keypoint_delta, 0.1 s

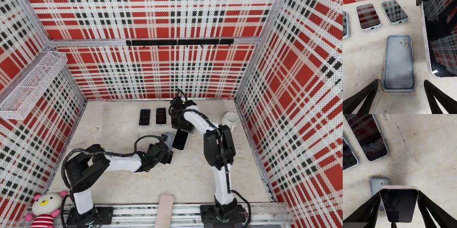R 70 786 534, 6 98 20, 94 1 -33, 71. L -45 850 433, 29 68 67, 92 -1 -39, 93. Camera 881, 0 77 64, 100 0 0

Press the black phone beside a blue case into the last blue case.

R489496506511499498489500501 L501513501494506498503505495
